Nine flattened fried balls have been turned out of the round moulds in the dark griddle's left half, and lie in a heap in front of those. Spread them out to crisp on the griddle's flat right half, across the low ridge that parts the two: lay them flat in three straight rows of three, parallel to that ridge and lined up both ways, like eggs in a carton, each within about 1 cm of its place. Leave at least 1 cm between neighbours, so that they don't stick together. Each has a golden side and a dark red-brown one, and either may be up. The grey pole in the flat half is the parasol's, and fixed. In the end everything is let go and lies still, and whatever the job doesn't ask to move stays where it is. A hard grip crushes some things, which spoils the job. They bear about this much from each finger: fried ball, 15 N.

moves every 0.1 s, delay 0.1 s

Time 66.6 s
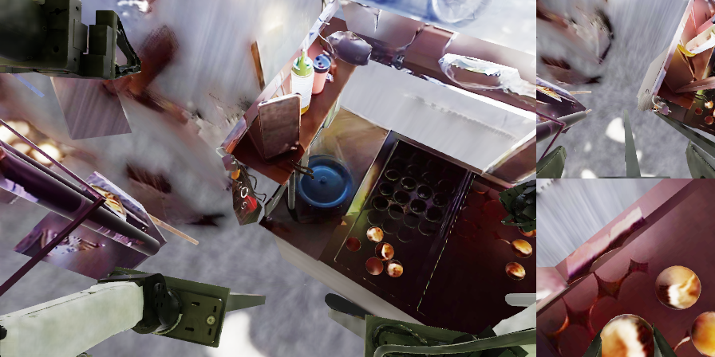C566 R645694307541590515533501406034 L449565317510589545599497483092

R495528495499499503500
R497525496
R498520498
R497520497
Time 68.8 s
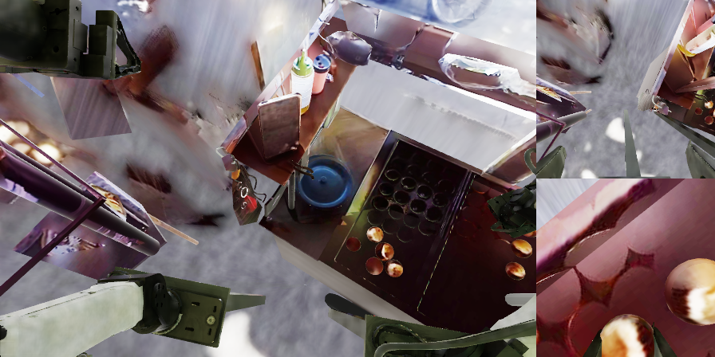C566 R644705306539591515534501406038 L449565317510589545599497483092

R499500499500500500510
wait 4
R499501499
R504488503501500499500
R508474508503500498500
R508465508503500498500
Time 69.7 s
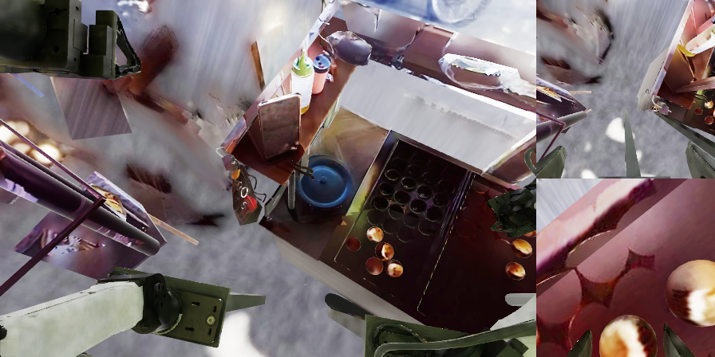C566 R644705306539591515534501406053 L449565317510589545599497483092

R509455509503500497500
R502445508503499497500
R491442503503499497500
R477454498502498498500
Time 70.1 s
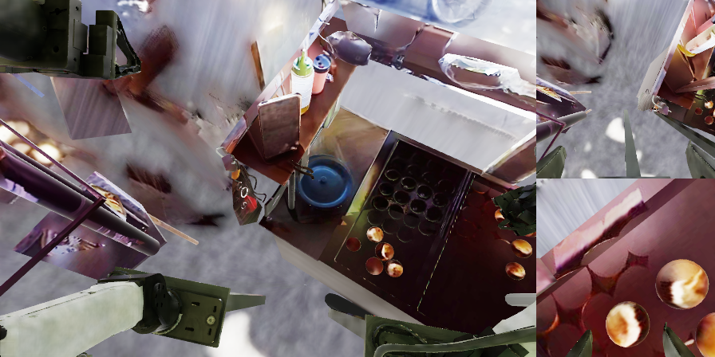C566 R644696305539591516534502406053 L449565317510589545599497483092

R469467496501497499500
R463476497501496499500
R460481497501496499500
R462482498502496498500
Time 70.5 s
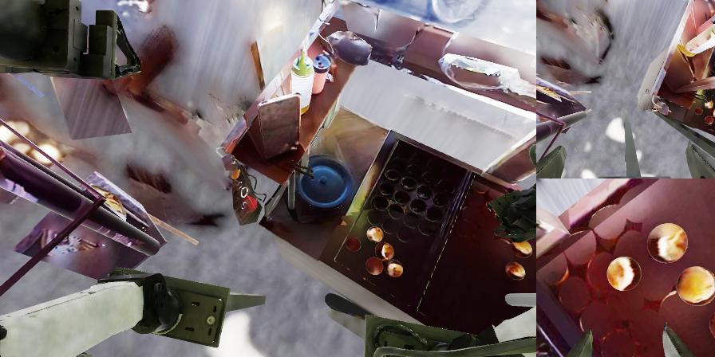C566 R632689300537591516537501407053 L449565317510589545599497483092

R464483498502496498500
R463485497502497498500
R463486496502497497500
R463486496502497497500
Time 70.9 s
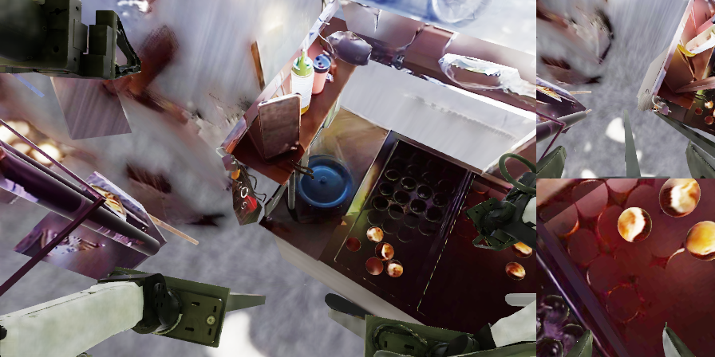C566 R618687297535592518543502410053 L449565317510589545599497483092

R463487494501498497500
R464487494501498497500
R465488495501499497500
R479488498501500497500
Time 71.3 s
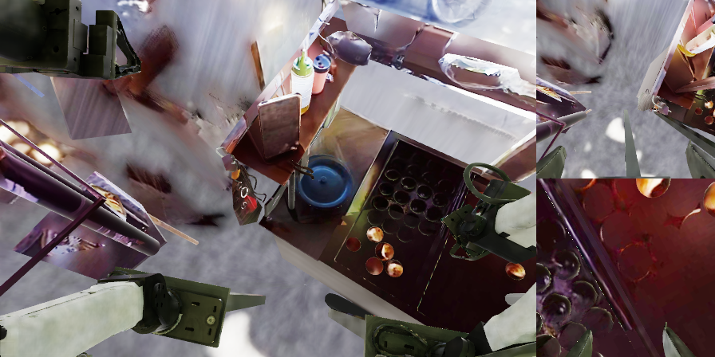C566 R604687293534592520549502413053 L449565317510589545599497483092

R479489497502501497500
R476489498503500497500
R465490494502498497500
R476491496
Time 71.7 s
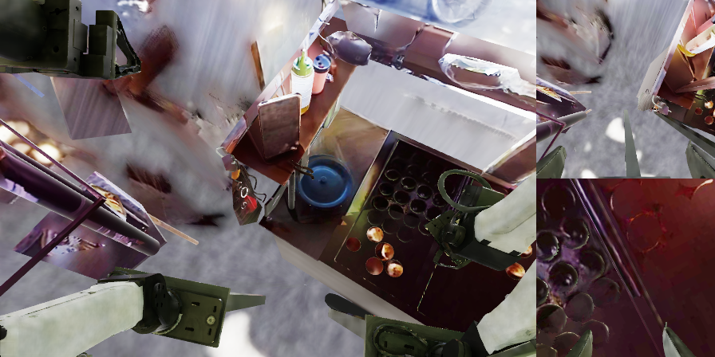C566 R594686290533592522552502415053 L449565317510589545599497483092

R477493493501501498500
R474495491500501498500
R464497486499500498500
R474498488
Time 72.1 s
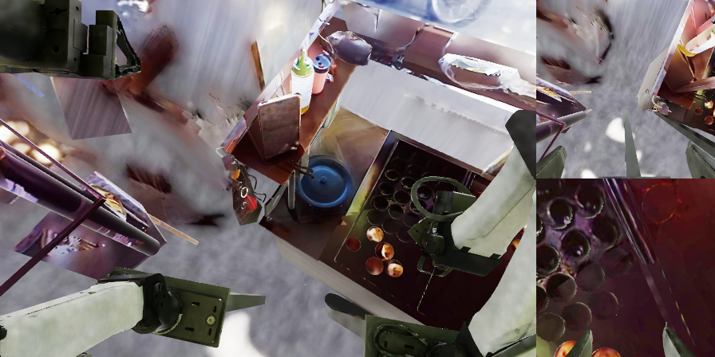C566 R583686288531592523556502417053 L449565317510589545599497483092

R475500485499502498500
R472501482499502498500
R465501479498500498500
R476500482498502498500
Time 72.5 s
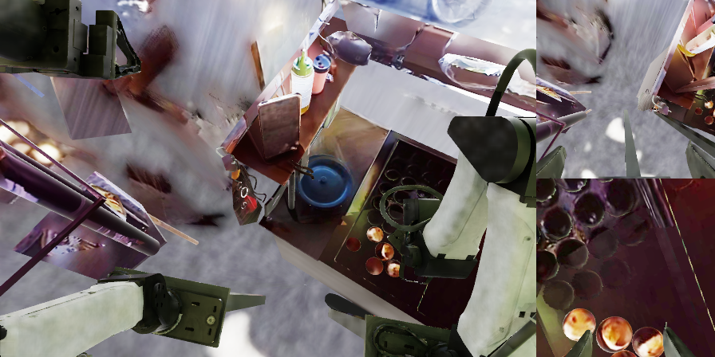C566 R572686285529593524560502420053 L449565317510589545599497483092

R479502483499504497500
R480504481498504497500
R478505480498503497500
R483503484499504497500
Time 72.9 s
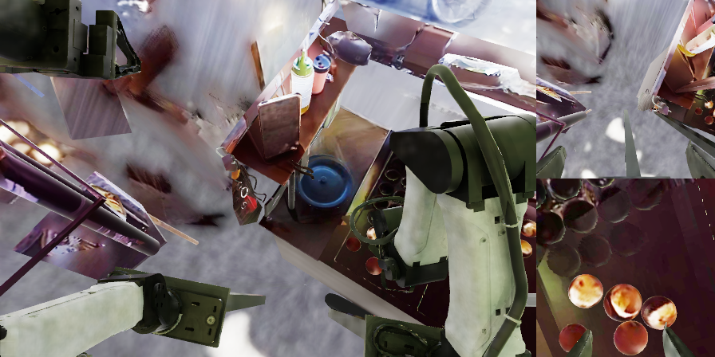C566 R562688281528593523562501422053 L449565317510589545599497483092

R489501489500504497500
R494504493501504496500
R497506496502504496500
R499507497501503496500
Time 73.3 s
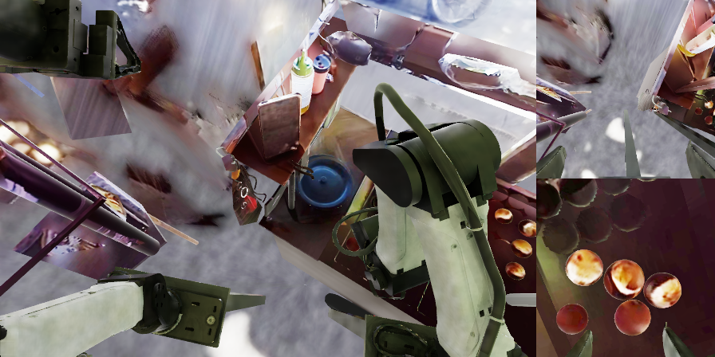C566 R556690277528594521562500421053 L449565317510589545599497483092

R500505498501502496500
R499505500502502497500
R499505499501501496500
R498505500502501497500
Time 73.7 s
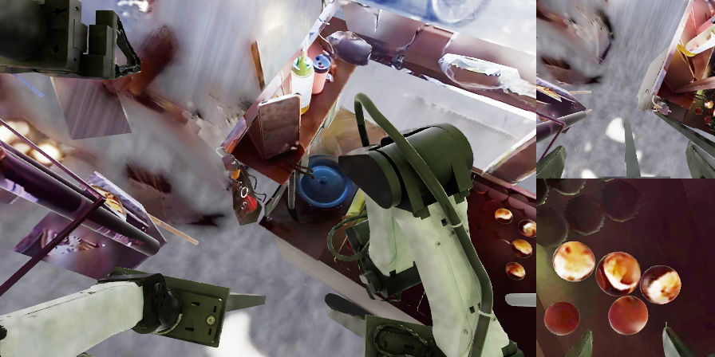C566 R555693275529594519561498421053 L449565317510589545599497483092

R499502503502501497500
R501500502502501497500
R501499504503501497500
R502498503502501497500
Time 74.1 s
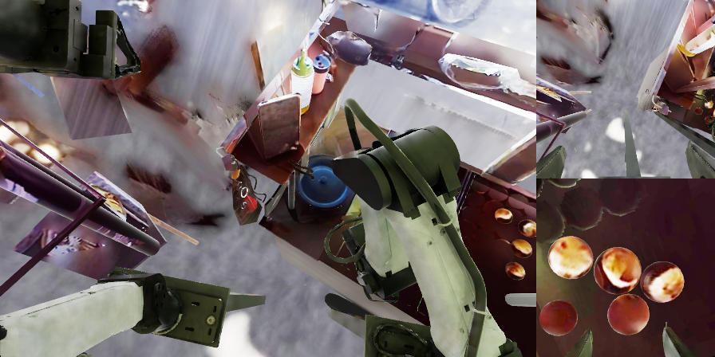C566 R555694275529594519560498420053 L449565317510589545599497483092

R502498503502500497500
R501498504502500497500
R501498503502500497500
R501498502
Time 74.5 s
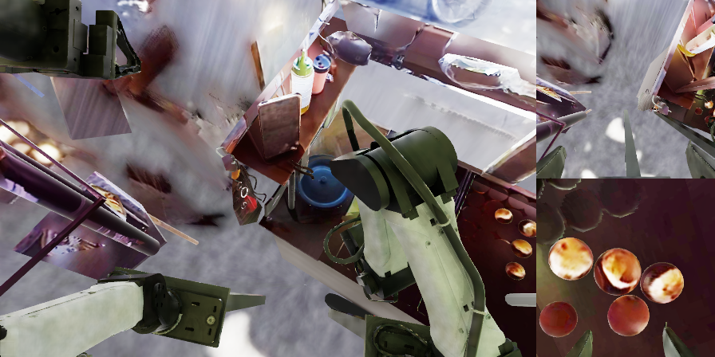C566 R555694275530593520560498420053 L449565317510589545599497483092

R502499501
hold
hold
hold
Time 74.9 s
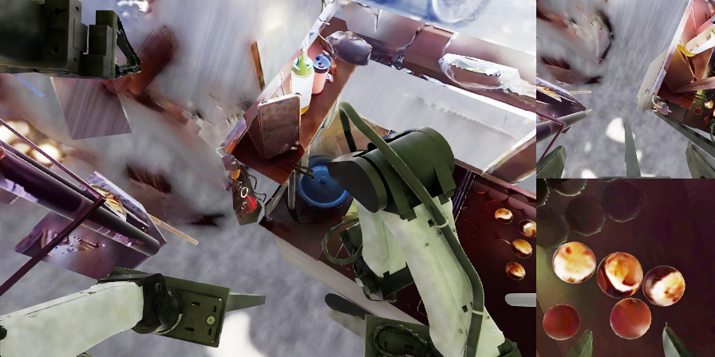C566 R555694276532592522560498420053 L449565317510589545599497483092

hold
R499509500
R499516499
R501516496
R500515496
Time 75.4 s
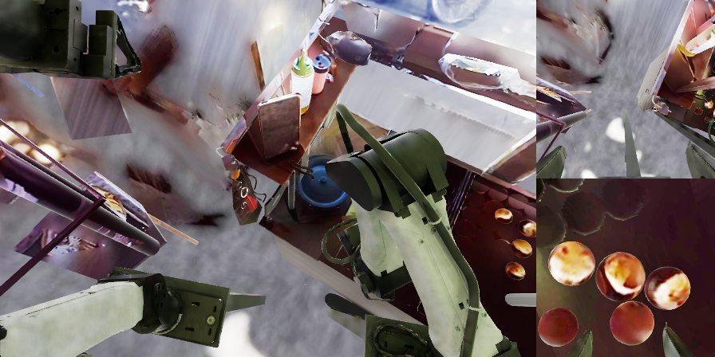C566 R555696276532592521560497420053 L449565317510589545599497483092

R499513499
R499513500
R500511499
R499510499
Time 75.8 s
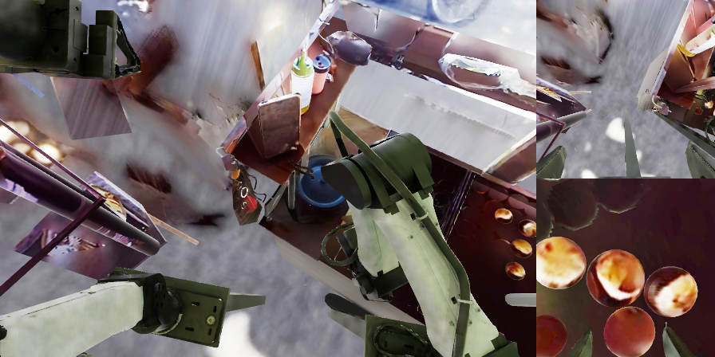C566 R555701275532592521560497420053 L449565317510589545599497483092

R500510499
R500510499
R500509499
R500506498
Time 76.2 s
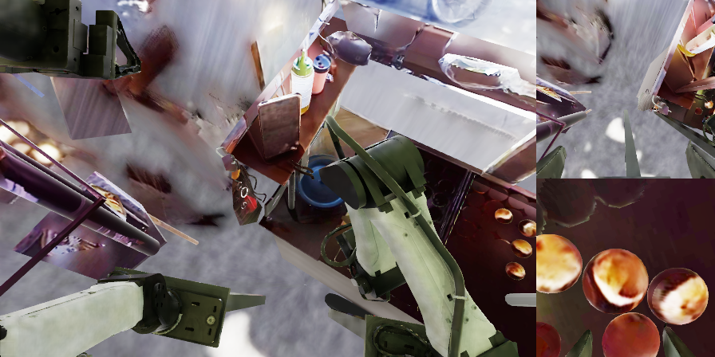C566 R555704275532592521560497420053 L449565317510589545599497483092

R500504499
R500502499
R499502499
R500502499
hold
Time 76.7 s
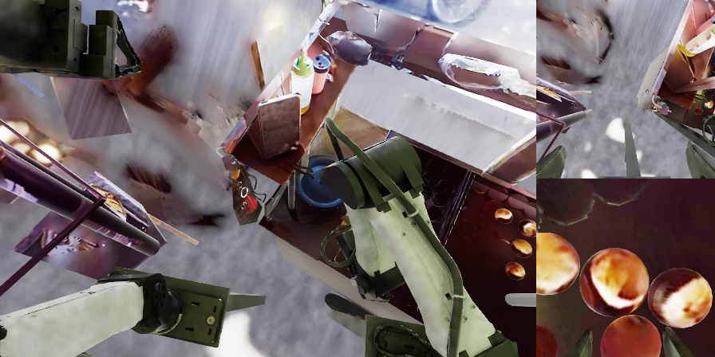C566 R555704275532592521560497420053 L449565317510589545599497483092

hold
hold
hold
hold
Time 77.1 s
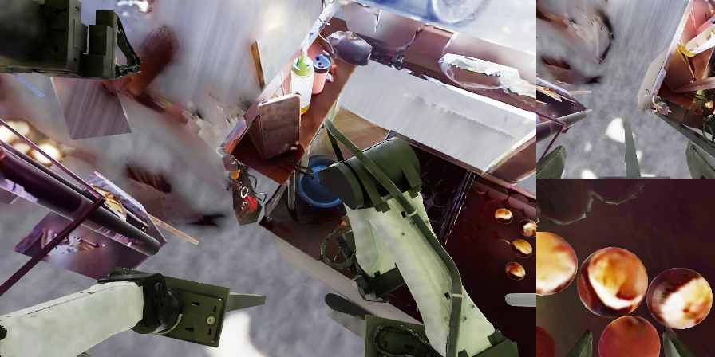C566 R555705275532592521560497420053 L449565317510589545599497483092

R499500500500500500495
R499500500500500500495
R499500500500500500495
R500500500500500500495
R500500500500500500495
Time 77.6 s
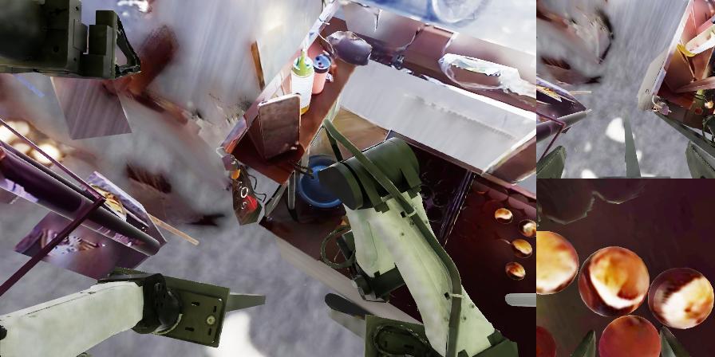C566 R555705275532592521560497420047 L449565317510589545599497483092

R500500499500500500495
R500500499500500500495
R500500500500500500495
R500500500500500500495
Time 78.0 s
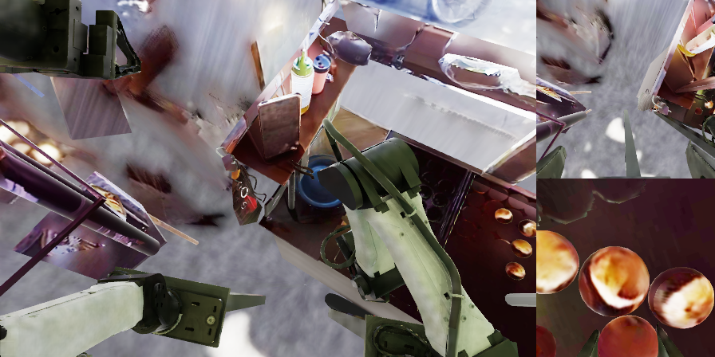C566 R555705275532592521560497420040 L449565317510589545599497483092

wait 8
R498495504501500501500
R497490507502500501500
R497482506
R498474504
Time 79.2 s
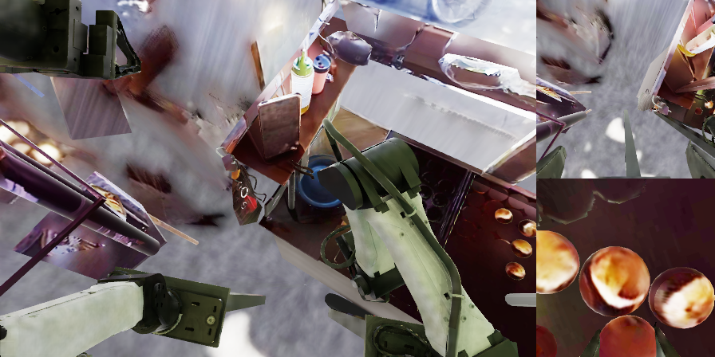C566 R555704276532592522560498420037 L449565317510589545599497483092

R501471499500500500500
R503472493498500499500
R503480494
R501487497
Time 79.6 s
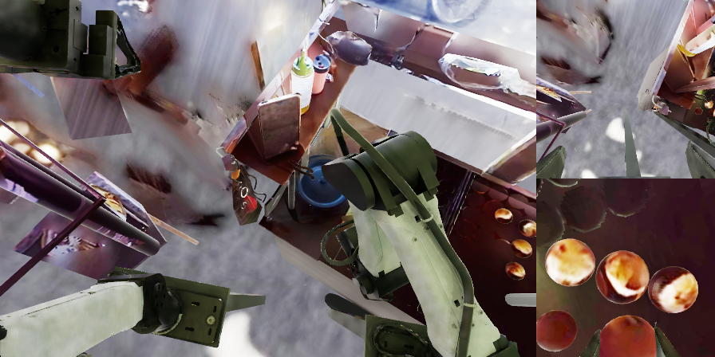C566 R554697276532592522560499420037 L449565317510589545599497483092

R501493498
R502493497
R501493497
R502493497
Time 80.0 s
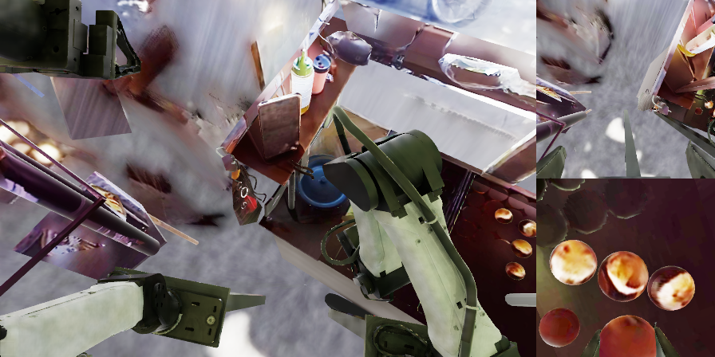C566 R555696276532592522560499420037 L449565317510589545599497483092

R501495499
R500497500
hold
hold
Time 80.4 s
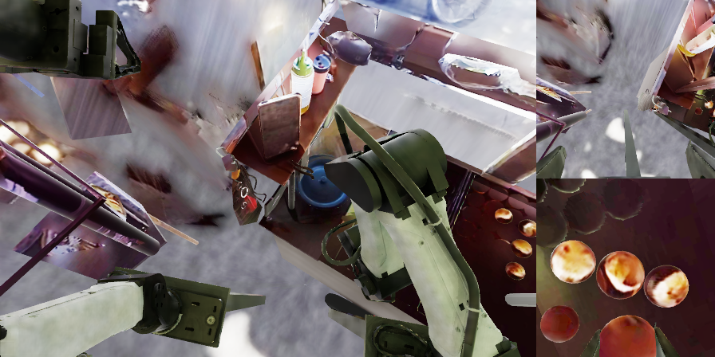C566 R555695276532592522560498420037 L449565317510589545599497483092

hold
hold
R510499502
R520498504
R533497506
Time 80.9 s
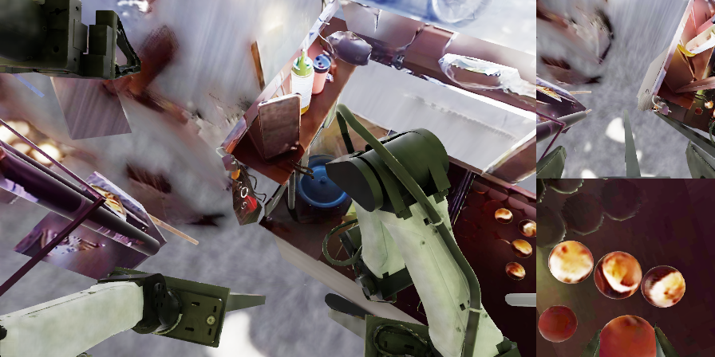C566 R556694276532592522559498420037 L449565317510589545599497483092

R539497507
R539498505497496500500
R537499504496494501500
R536498507497492501500
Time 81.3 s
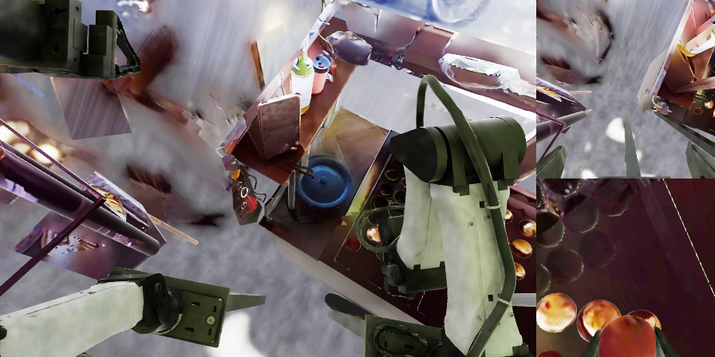C566 R570693278534592520554498416037 L449565317510589545599497483092

R536497512498492502500
R523498512499491502500
R524499515501492502500
R529500517501493502500
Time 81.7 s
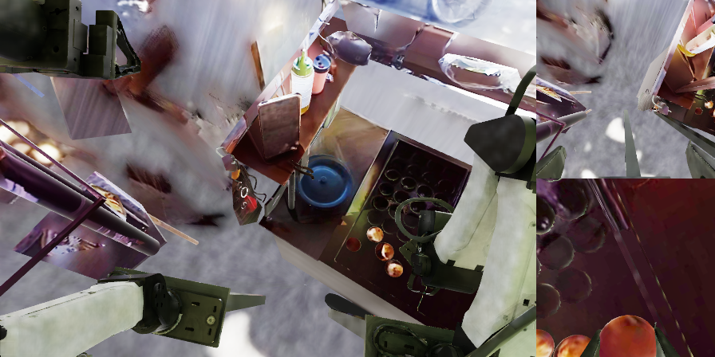C566 R582691278534592517554496416037 L449565317510589545599497483092

R538499521502495502500
R528499521503494501500
R528499522504493501500
R532500519503494502500
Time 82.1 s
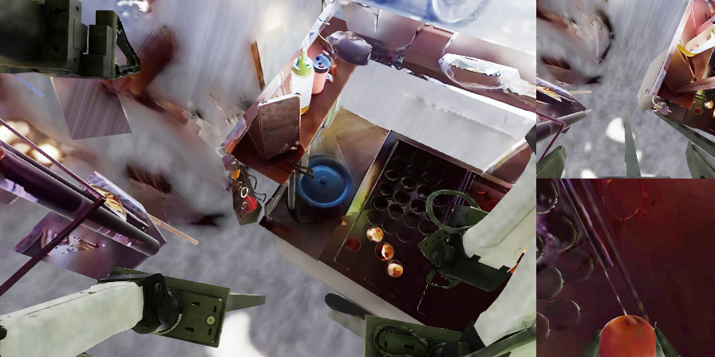C566 R592691280533593516555495417037 L449565317510589545599497483092

R542499522504496501500
R533498522505496500500
R532498522505495500500
R535500520504495501500
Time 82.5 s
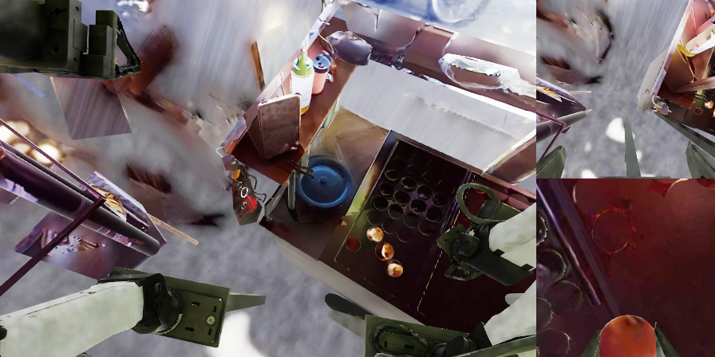C566 R602691283533593516555495417037 L449565317510589545599497483092

R544499520504496501500
R536497522505496500500
R536497522506496499500
R538499521505496500500
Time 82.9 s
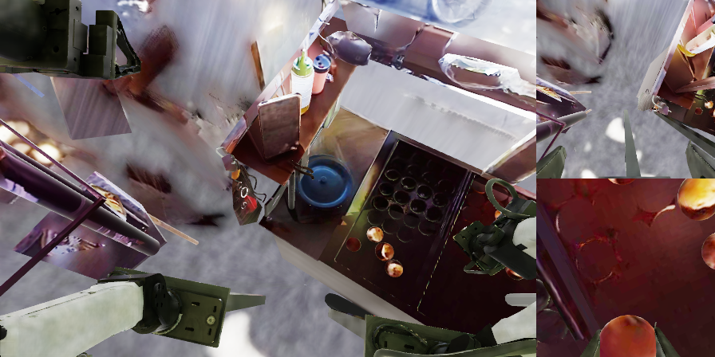C566 R612692284532594515555494417037 L449565317510589545599497483092

R547500521505497500500
R536500518505497499500
R533506516504497500500
R530514513503497502500
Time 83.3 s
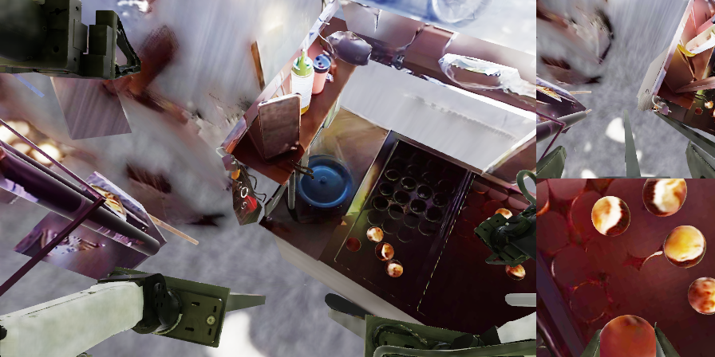C566 R624691289533593516555495417037 L449565317510589545599497483092

R534518513503498501500
R526519508503498502500
R514523505502497503500
R507525504502497503500
